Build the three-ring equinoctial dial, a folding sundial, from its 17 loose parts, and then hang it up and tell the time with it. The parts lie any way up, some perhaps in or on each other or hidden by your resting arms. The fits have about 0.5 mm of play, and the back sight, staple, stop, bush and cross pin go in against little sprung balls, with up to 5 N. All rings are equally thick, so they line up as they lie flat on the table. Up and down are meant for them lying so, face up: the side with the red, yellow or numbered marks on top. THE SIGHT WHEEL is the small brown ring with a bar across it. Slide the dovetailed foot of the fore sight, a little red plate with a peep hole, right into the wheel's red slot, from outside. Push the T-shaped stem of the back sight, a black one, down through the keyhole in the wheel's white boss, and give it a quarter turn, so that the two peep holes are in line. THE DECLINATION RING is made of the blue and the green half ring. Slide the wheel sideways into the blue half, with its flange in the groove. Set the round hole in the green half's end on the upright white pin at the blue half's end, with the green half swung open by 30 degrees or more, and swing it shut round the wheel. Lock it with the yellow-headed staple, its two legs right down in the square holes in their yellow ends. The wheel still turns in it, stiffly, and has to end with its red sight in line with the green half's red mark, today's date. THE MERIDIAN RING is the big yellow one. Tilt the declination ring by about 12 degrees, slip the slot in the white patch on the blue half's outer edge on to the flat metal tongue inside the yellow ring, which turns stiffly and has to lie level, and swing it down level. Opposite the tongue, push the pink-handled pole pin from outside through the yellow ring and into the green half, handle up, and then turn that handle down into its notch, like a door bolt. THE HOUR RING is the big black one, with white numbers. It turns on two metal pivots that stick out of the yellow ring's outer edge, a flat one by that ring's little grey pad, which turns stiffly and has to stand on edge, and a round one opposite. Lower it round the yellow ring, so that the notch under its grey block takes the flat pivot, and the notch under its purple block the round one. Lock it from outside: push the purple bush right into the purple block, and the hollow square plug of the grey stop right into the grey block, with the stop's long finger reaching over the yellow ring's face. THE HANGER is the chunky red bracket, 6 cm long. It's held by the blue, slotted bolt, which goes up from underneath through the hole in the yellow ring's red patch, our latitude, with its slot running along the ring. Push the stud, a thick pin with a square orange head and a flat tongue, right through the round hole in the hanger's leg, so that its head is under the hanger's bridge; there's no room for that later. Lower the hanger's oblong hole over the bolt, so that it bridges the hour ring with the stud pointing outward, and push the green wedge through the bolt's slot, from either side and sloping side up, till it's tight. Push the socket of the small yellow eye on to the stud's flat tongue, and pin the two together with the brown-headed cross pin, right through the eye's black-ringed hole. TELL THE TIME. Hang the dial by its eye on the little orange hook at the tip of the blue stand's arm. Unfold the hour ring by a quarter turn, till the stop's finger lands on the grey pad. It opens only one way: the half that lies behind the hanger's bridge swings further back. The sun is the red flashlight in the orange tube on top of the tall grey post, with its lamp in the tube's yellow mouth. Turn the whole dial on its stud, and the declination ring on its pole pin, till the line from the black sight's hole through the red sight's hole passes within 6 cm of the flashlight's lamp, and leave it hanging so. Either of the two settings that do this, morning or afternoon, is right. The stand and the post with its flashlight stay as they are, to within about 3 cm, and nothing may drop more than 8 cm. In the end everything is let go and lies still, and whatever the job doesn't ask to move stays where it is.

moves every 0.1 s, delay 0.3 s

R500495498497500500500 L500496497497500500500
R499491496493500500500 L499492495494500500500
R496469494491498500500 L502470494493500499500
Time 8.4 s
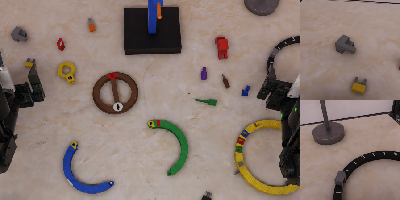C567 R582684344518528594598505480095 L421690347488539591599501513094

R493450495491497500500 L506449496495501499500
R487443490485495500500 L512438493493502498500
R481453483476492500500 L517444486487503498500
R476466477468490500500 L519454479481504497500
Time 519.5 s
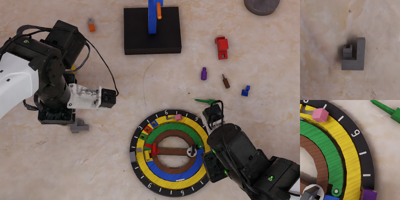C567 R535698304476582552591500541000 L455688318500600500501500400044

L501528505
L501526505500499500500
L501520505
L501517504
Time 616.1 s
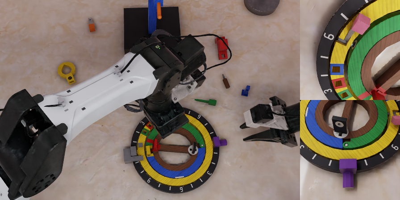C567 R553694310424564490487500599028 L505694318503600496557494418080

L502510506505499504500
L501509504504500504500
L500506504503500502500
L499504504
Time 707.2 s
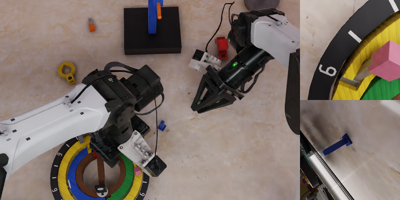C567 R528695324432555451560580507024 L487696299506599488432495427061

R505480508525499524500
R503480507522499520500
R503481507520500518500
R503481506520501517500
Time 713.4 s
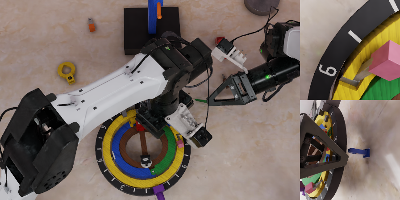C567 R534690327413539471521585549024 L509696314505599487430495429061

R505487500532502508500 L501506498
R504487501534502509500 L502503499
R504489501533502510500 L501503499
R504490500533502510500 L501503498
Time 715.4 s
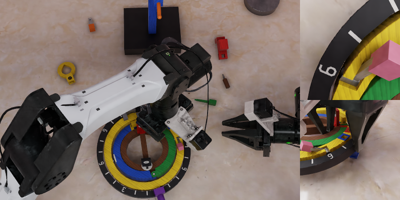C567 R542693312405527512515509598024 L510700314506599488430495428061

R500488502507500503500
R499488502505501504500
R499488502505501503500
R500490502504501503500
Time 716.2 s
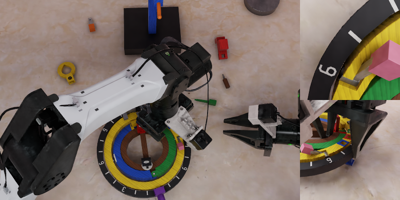C567 R542690313404523515515499599024 L510699314506599488430496428061

hold
L499502501
L498503502
L498505503
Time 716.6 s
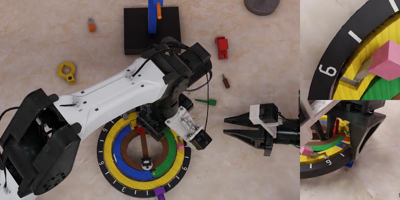C567 R542690313404522515515499599024 L510699314506599488430496428061

L498506504
L498507504
L499508504
L499507503
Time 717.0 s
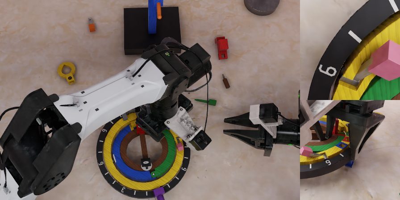C567 R542690313404522515516499599024 L509699314506599488430495428061

L501504504
L501503504
L501503504
L501502504
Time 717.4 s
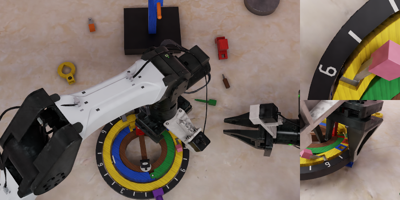C567 R542690313404522515516499599024 L509701313505599487430495428061

L501502503
L500502503
L499502502
L499502502
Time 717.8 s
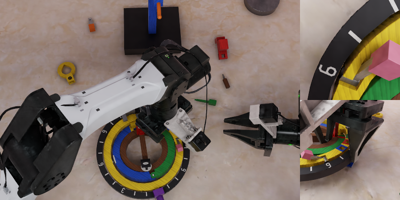C567 R542690313404522515516499599024 L509701314506599488430495428061

L499502502
L499502501
L499502501
L499502501
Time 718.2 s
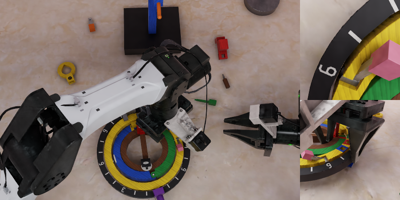C567 R542690313404522515516499599024 L510701314506599488430496429061

L499502501
L499502500
L500502500
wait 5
L500503500
L500504500
L500505500
L500505500
L500506499
L499507499
L499507499
L498508498
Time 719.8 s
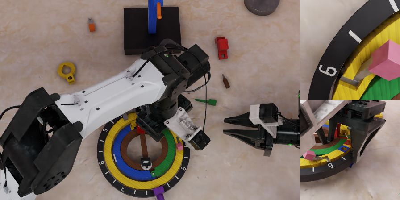C567 R542690313404522515516499599024 L510701314507599489430496429061

L498509497
L498509497
L498509497
L498509497
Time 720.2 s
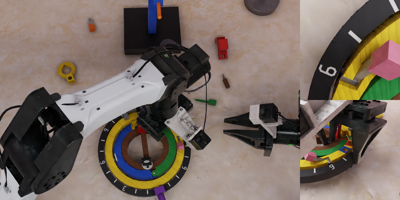C567 R542690313404522515516499599024 L510702315507599489430497429061

L498509497
L498509497
L498509497
L498509497
L498509497
L498509497
L498508497
L498507497
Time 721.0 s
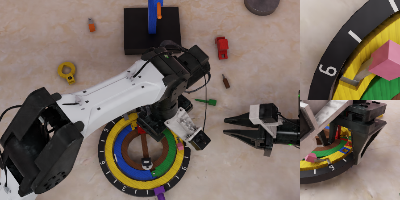C567 R542690313404522515516499599024 L510702315507599489430497429061

L498507497
L498507497
L498507497
L498507497
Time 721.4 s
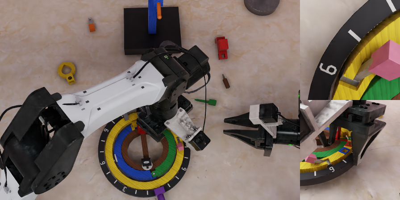C567 R542690313404522515516499599024 L510703315507599489430497429061

L498507497
L498507497
L498507497
L498507497
L498507497
L497505497
L497504496
L497502496
L497501496
L497499496
L497497496
L497496496
L497494496
L497494496
L497495496
L497494496
L497494496
L497494496
L498495497
L499495498
L500495500
L503495503
L504495504
L504496504502500498490
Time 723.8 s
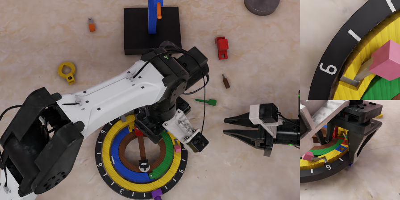C567 R542690313404522515516499599024 L508702313505599487430494429061

L503497503
L503497503
L503497503
L503498503
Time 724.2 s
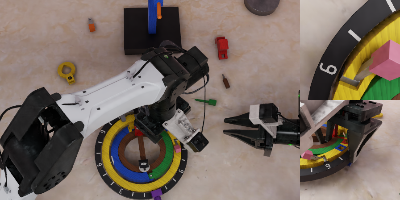C567 R542690313404522515516499599024 L508702313505599487430494429061

L502499502
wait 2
L501499501500499498490
L500500501
hold
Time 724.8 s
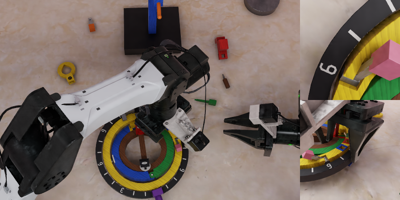C567 R542690313404522515516499599024 L509702314505599487430495429061

L498501498498500498490
L497501497498500498490
L496501496497500498490
L496500497497499498490
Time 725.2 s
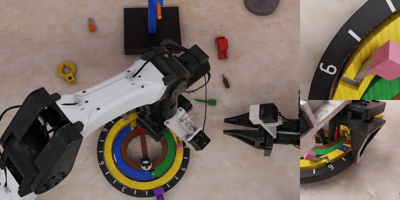C567 R542690313404522515516499599024 L510702314507599489430496429061

L497499498497499497490
L496499498497500497490
L496499497497500497490
L496499497498500498490
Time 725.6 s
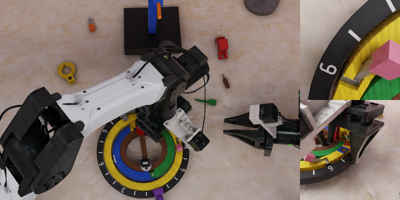C567 R542690313404522515516499599024 L509703314507599488430496428061

L496499497
L496499497
L497499497
L497499497
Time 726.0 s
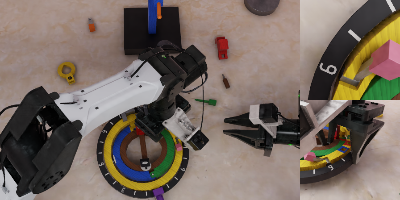C567 R542690313404522515516499599024 L509702314508599487431497428061

L499499498
L500498499
hold
hold
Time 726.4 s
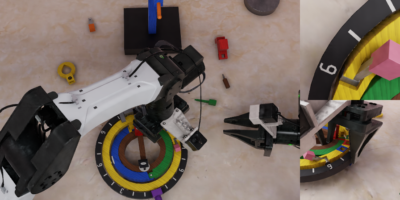C567 R542690313404522515516499599024 L508703314509599486431496428061

hold
hold
hold
L499500500
